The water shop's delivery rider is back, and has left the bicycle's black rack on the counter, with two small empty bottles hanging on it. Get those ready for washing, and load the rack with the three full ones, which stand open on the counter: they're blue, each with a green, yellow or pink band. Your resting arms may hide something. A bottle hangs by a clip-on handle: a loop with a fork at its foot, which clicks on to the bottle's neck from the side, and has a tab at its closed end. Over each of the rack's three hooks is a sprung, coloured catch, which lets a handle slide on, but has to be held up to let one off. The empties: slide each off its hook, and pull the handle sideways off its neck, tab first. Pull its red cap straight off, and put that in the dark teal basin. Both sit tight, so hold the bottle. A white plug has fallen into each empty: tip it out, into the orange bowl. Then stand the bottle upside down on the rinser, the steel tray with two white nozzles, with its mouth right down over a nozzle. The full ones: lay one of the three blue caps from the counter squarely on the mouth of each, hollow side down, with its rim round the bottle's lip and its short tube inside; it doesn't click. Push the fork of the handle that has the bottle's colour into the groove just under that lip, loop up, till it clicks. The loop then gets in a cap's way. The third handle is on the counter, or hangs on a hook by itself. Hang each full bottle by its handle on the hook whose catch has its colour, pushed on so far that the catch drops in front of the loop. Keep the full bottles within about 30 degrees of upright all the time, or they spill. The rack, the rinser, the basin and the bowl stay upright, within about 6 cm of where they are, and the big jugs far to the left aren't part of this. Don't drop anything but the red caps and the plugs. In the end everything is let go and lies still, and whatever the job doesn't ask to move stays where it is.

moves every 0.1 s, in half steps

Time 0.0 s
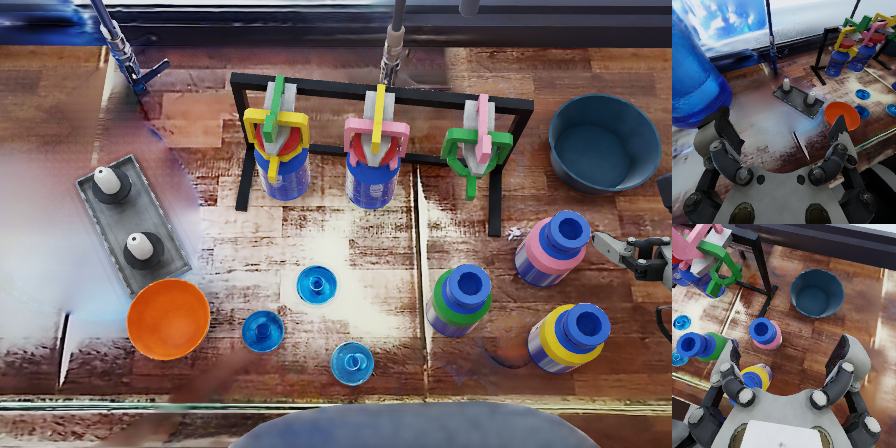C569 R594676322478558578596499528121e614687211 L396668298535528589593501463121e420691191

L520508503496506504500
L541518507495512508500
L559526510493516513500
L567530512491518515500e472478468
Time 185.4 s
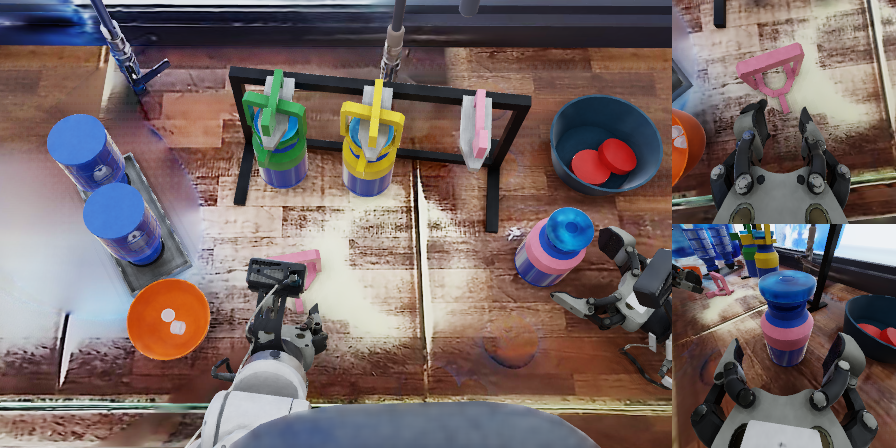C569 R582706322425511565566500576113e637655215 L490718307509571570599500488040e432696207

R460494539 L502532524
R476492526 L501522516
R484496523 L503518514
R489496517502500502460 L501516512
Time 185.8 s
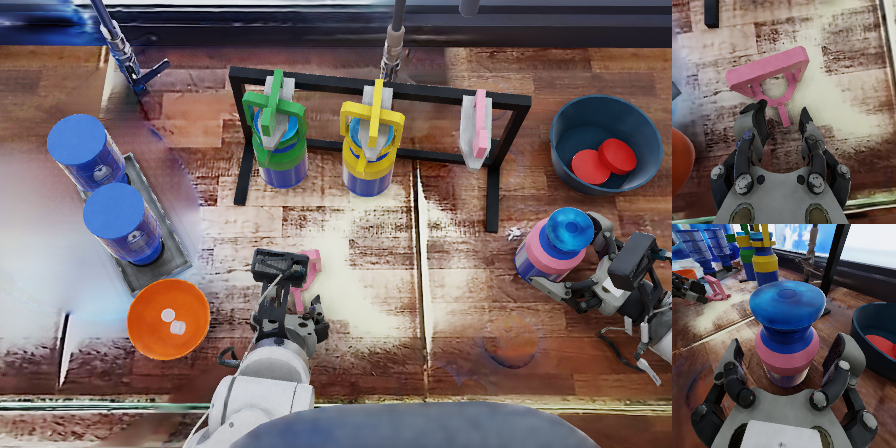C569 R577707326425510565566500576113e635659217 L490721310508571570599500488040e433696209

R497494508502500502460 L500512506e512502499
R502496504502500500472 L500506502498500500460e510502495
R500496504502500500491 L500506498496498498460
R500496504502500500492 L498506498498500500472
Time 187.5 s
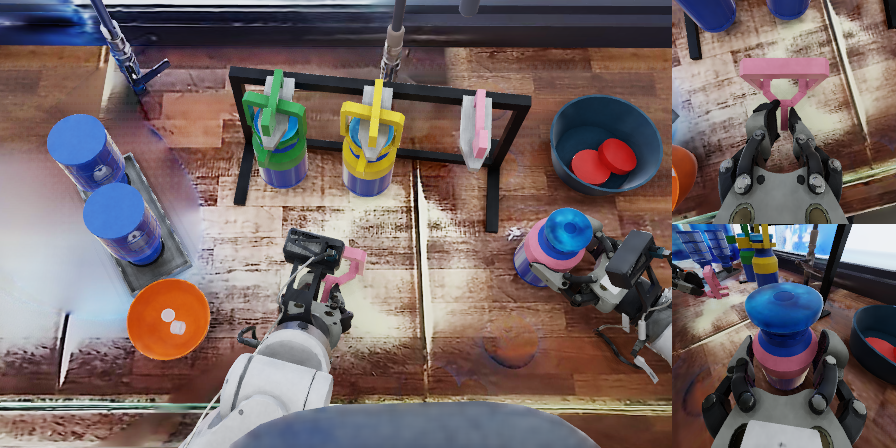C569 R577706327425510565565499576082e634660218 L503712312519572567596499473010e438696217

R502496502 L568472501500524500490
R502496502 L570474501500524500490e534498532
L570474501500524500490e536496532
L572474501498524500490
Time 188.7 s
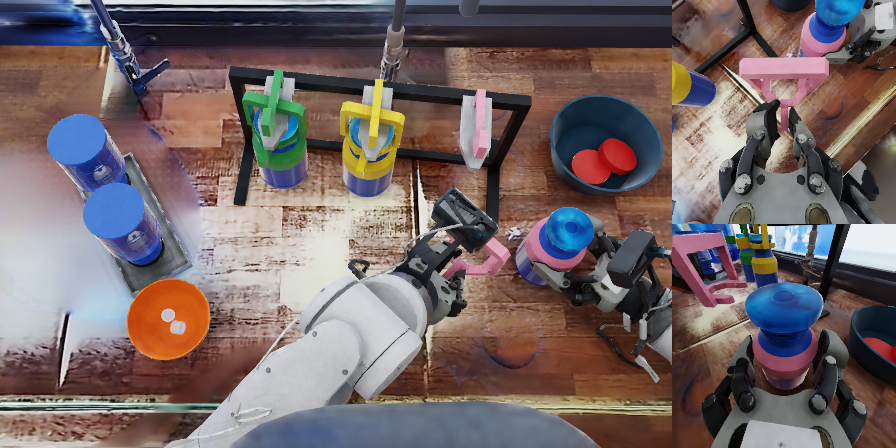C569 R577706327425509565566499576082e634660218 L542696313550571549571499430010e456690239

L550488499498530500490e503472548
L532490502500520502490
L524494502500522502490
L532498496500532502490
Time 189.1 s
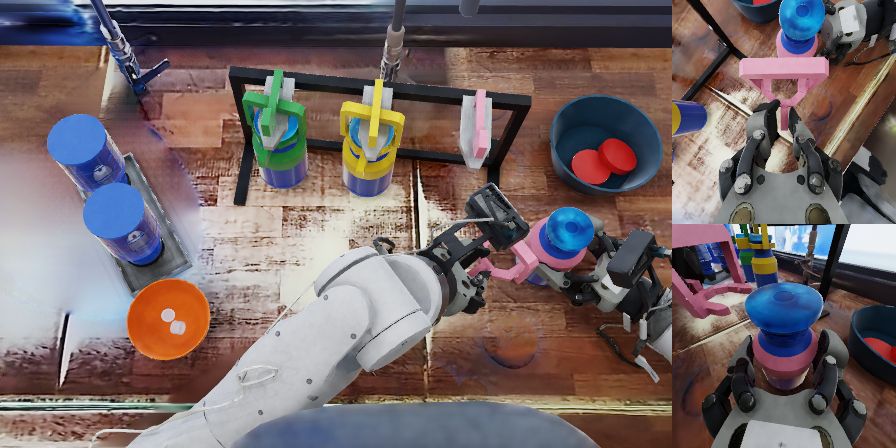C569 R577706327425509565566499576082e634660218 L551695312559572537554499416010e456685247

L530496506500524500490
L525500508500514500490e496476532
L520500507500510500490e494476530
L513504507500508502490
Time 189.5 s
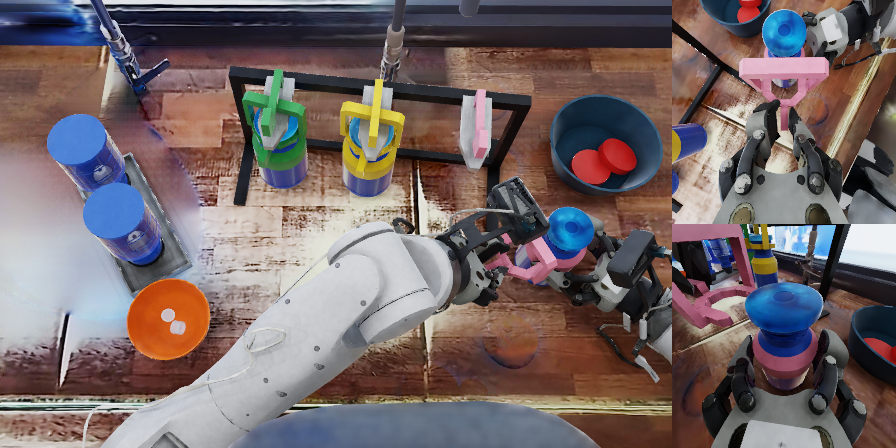C569 R577706327425509565565499576082e634660218 L556694313563571531545499411010e457681252

L510504505
L510502503
L512502503
L512502503e497484518
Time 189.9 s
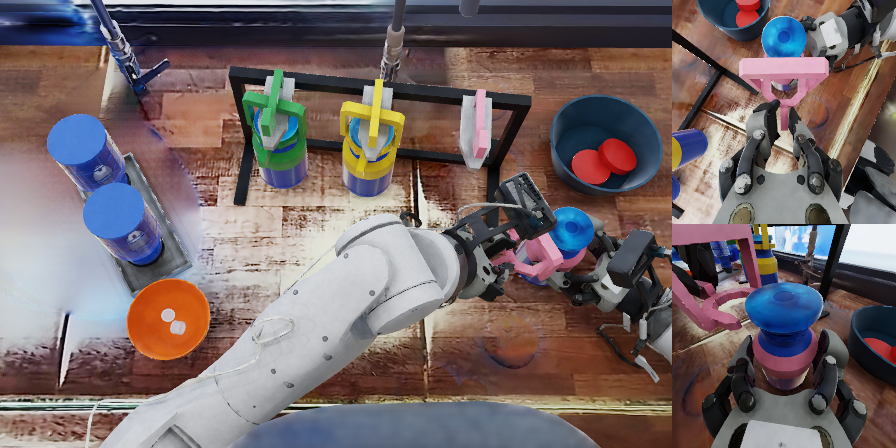C569 R577706327425509565565499576082e634660218 L558694314564571530544499410010e458679253

L512502503e495484518
L504504504
L502504500
hold
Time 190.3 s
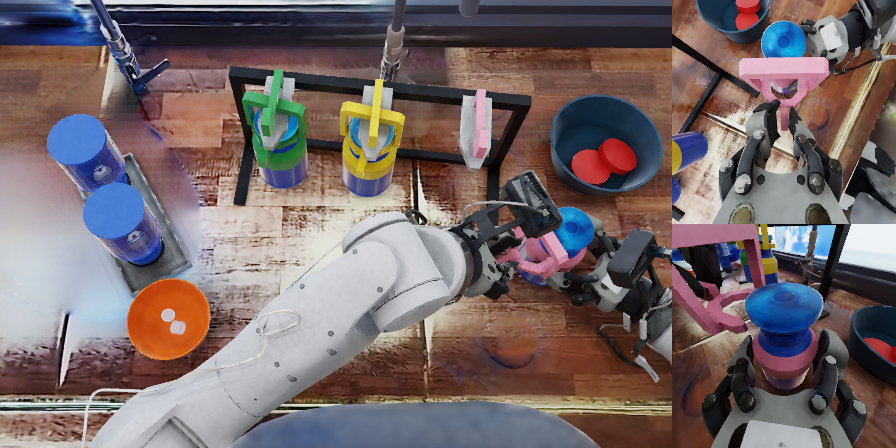C569 R577706327425509565565499576082e634660218 L559694315563571530544499410010e457678255

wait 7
L502502504
L507502508
L506500506
L508500503
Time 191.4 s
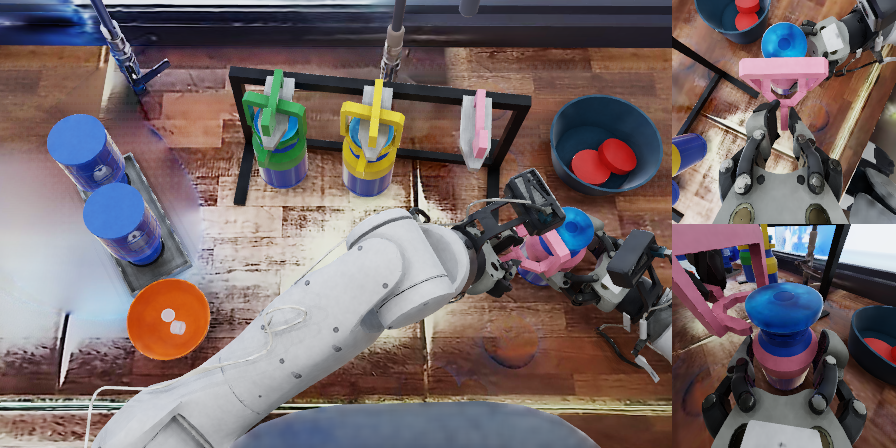C569 R577706327425509565565499576082e634660218 L560694316563572530544499410010e458677256

L510500505e499486514
L508500505e497486514
L502498506
L504498504
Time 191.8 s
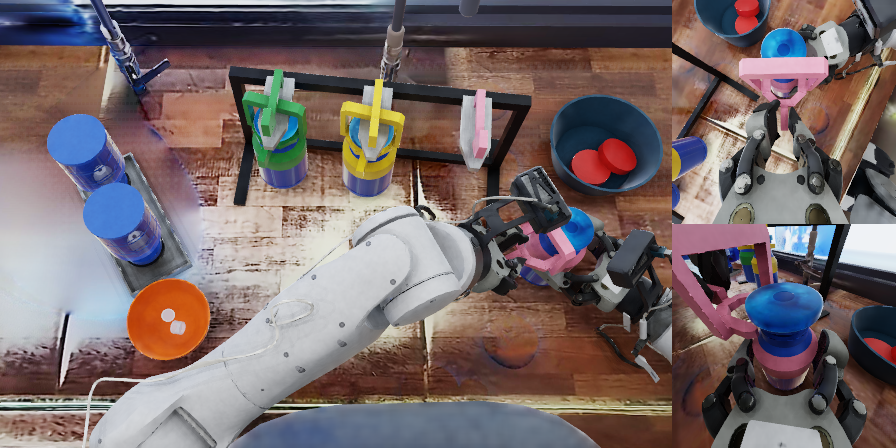C569 R577706327425509565565499576082e634660218 L562694316563572530544499410010e458675258

L506496504
L506494504
L506496504
L506496504e497486512
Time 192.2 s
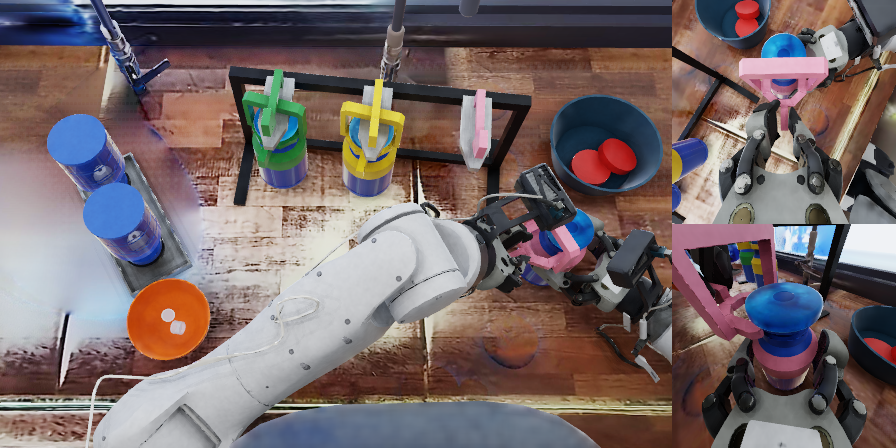C569 R577706327425509565565499576082e634660218 L563694317563572529544499410010e459674258

L508498505e499484514
L509498509
L509500507
L510500505
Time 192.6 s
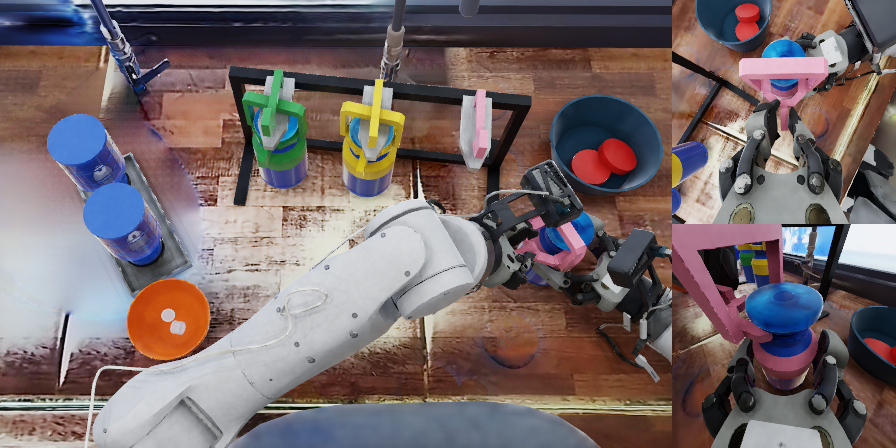C569 R577706327425509565566499576082e634660218 L565694318563572530544499410010e460672260

L510500505
L513500507
L508500503
L508500503
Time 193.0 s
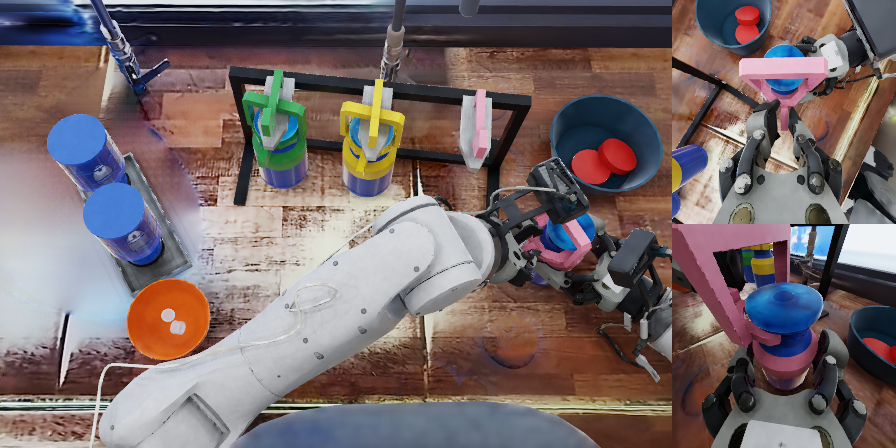C569 R577706328425509565566499575082e634660218 L567694319563572530544499410010e462671261

L510500505e503486512
L513500507e503482512
L506498506
L508498503
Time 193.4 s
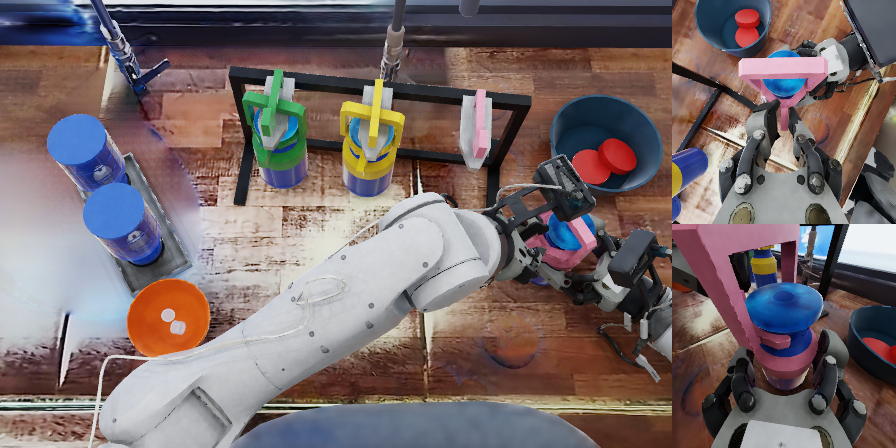C569 R577706328425509566566499575082e634660218 L568694320563572530543499410010e462669262

L510498505
L513498507
L508498505
L508500503
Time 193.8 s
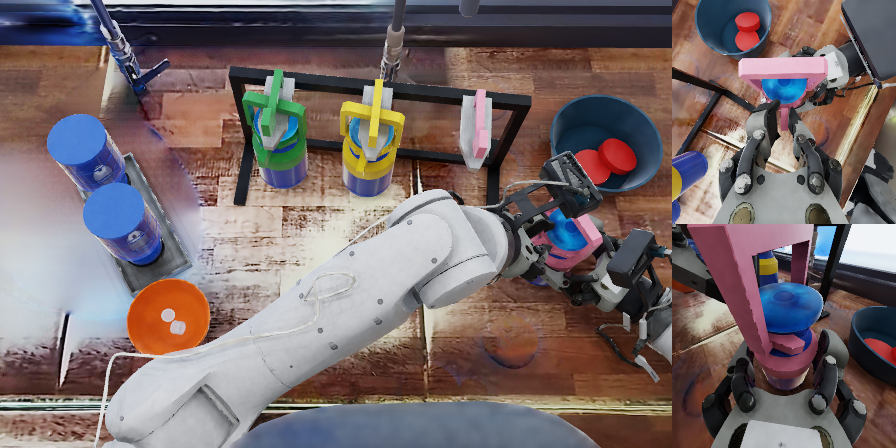C569 R577706327425509565565499576082e634660218 L570694321563572530544499410010e464668263

L510500505e503484510
L513500507e505480512
L508498505
R494500498 L508498505
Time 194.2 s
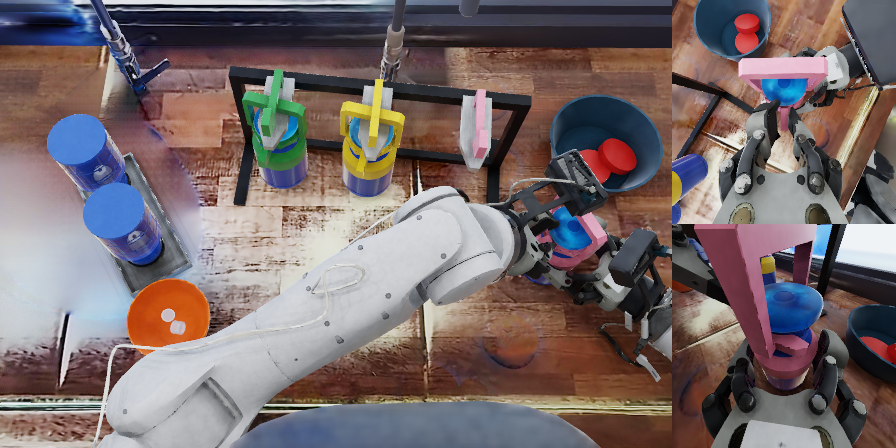C569 R578706328426510566566499575082e634660218 L572694321563572529543499410010e465665264

R494498496 L512498505
R492498497 L500500500
R488498495 L500500500500500500490
R488498495
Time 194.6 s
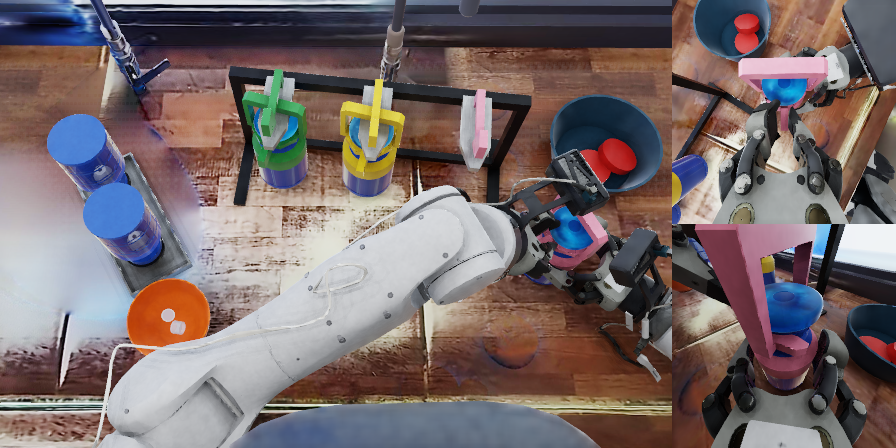C569 R578706328426510566567498575082e634660218 L572694321563572529543499410010e465665264

R490498497
R490498495
R490498495
R490498495 L502500502502500498514
R490498495 L502500502502500496514
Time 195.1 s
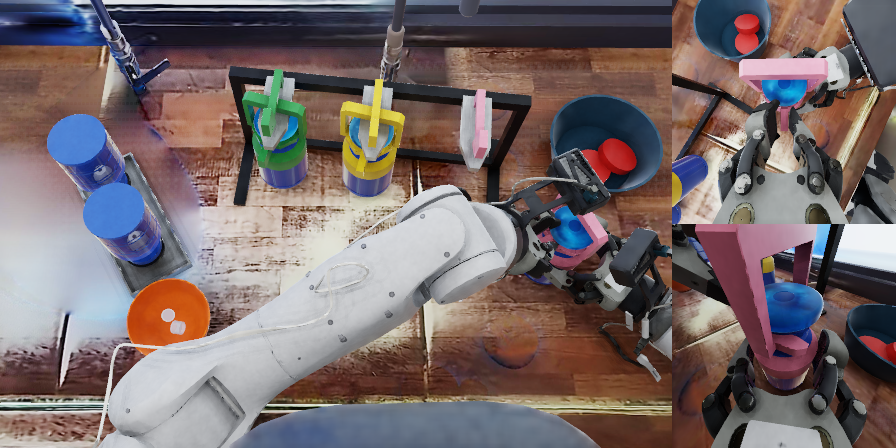C569 R578706328426510566566499575082e634660218 L573694322563572530544499410016e464666264

R490498495 L502502500507500484512
R494498498 L498508500512500475500
R496500498 L498514496514500471500
L498514494514500471500
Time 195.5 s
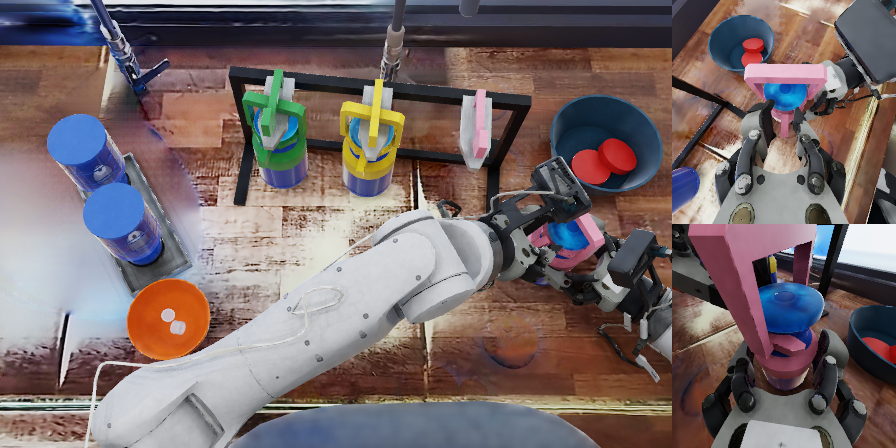C569 R577706328425509566566499575082e634660218 L573694322575556536544499410023e459672260

L496514494511500479500
L496514494507500485500
L498508496504502494476
L498508496500502500476
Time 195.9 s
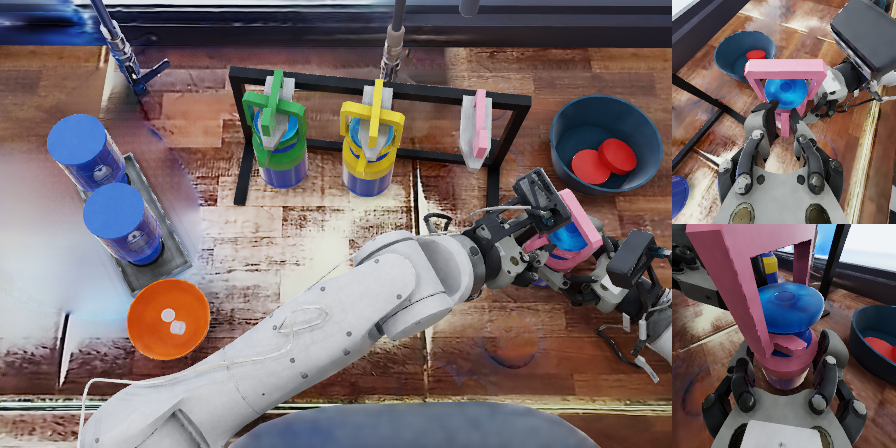C569 R577706327425509565565499576082e634660218 L573695322579547538544500410014e455677257

L500506496498502502486
L500506496498500500490
L500506496500500500490
L500506496500500500490
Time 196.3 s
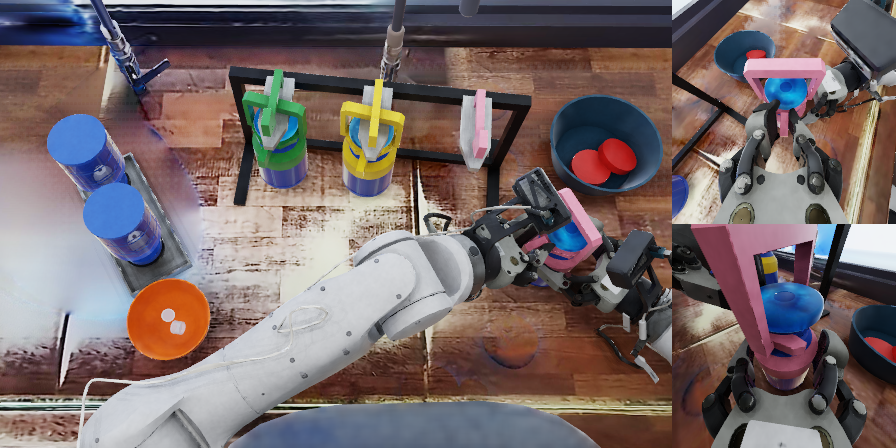C569 R577706327425509565565499576082e634660218 L573695322579547538544499410010e455677257

R500498502500500500533 L500506496
R500498502500500500533 L500506496
R502504500498500500524 L500506496
R504512498498502498506 L500506498
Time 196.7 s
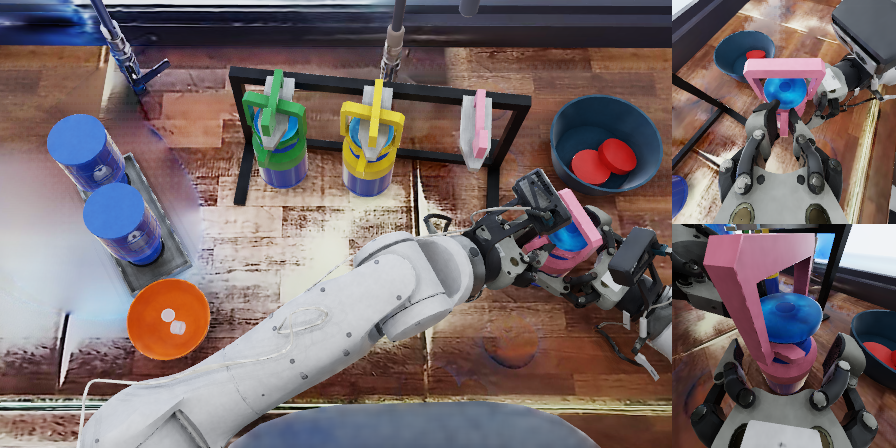C569 R576704328424507565565499576114e634660218 L573695322579547538544500410010e455677257

R506512498 L500506498
R504514496 L500504498
R506514498 L500504498
R510514495 L500504498
R513514491 L500504498
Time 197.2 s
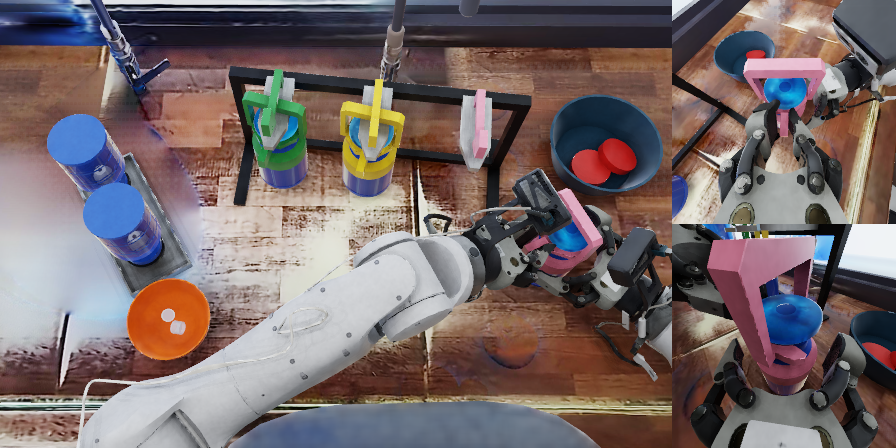C569 R576704328425507565566499576114e634659218 L573695322579547538544500410010e455677257

R534512474 L498488498
R553510456 L496474498500498502490
R561512452496500496500 L494464500
R553514456494500494500 L482458501502488496490
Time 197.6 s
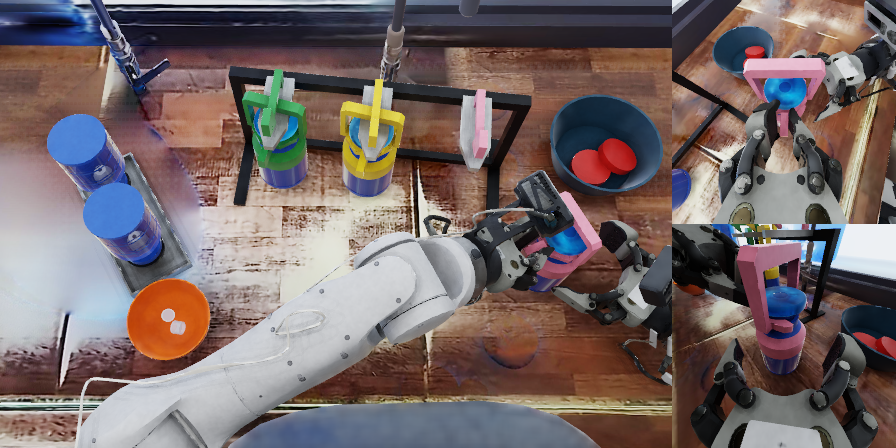C569 R584702321424506565565499576114e637654214 L571694320577550539546499411010e454677256

R547516461494500494500 L468452502504478494490
R528516474496500496500 L458462497504470494490
R515520487496502494500 L450474495504466494490
R508518493496502496500 L449482493504464496490
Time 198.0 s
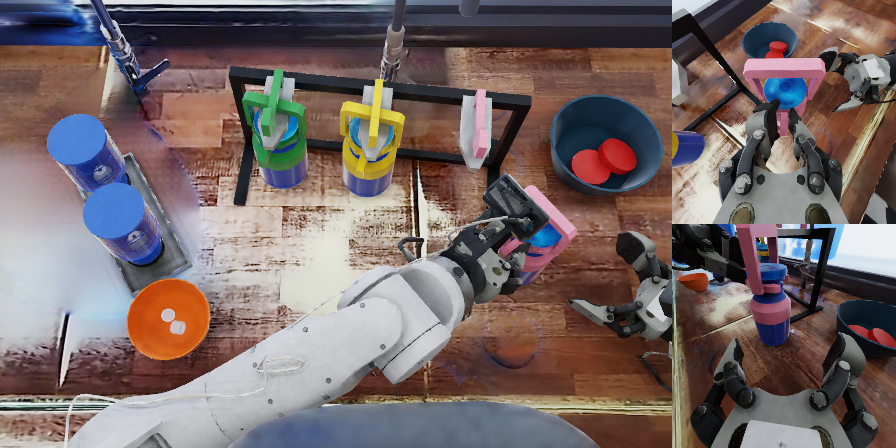C569 R588702318425507565565499576114e638650213 L561691320567549556565499424010e450681252

R506516494 L454482495506464496490
R506516496 L460478499506464496490
R506516496 L460480501506464496490
R506516496 L466476504506464496490
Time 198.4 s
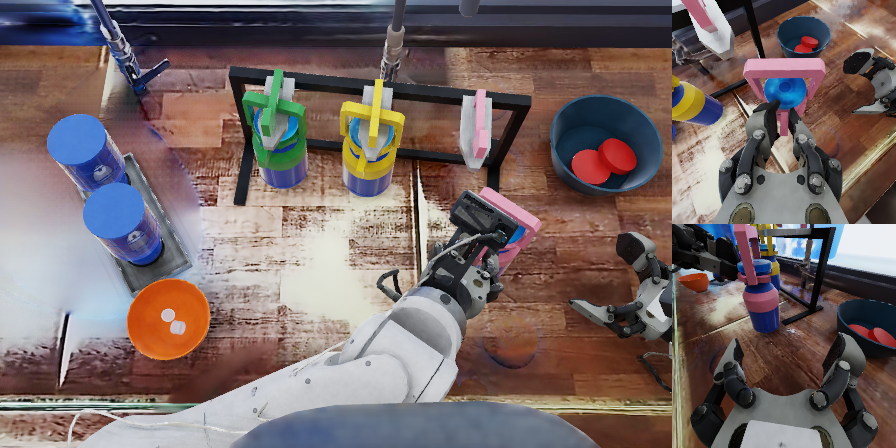C569 R588702317424507565565499576114e638650213 L552691320551548571581500442010e448684248

R506516496 L470476506506464496490
R506516496 L472474508506464496490e540516473
R506514498 L474474508506466496490e548520465
R504508498 L486480507504478494490
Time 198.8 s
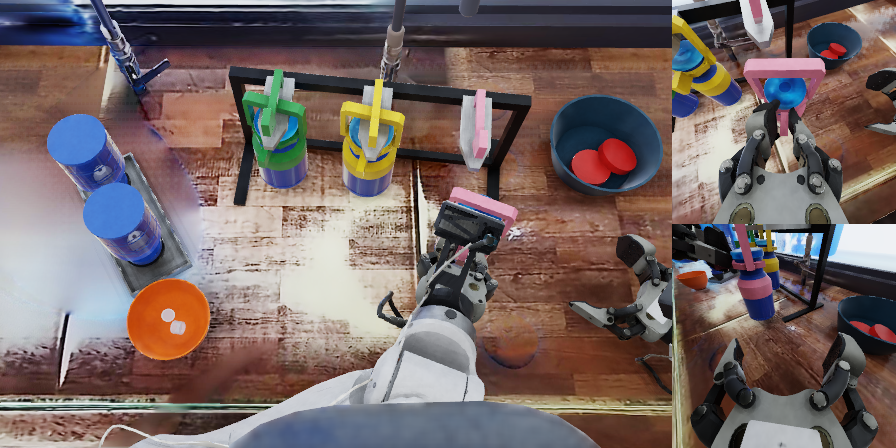C569 R589704317425508565566500575114e638650212 L545689320531547583594500465010e456687243

R502504498 L491484517504486496490
R502504498 L490482525504486498490e534508476
L490480525504486498490e540512467
L493484516502490494490
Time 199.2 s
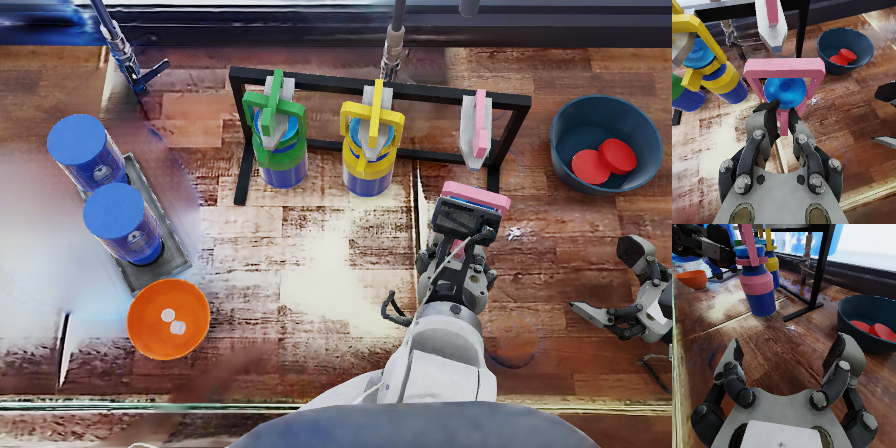C569 R589704317425509565566500575114e638650212 L544689323524546585596500472010e461689239

L495488516504494496490
L497484520506496498490
L499482522e519502487
L499480522e521502485
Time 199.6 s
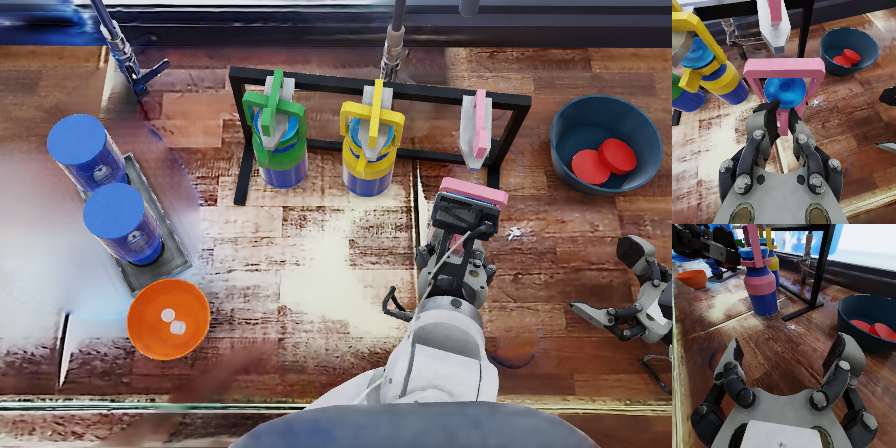C569 R589704317425509565566500575114e638650212 L544690325523547586597500474010e463689237

L497482518
L497484512
L497482510
L499480508
L499480508
L499480510
L499480510
L499480508
L499480508
L499480508
L499480508
L499480508
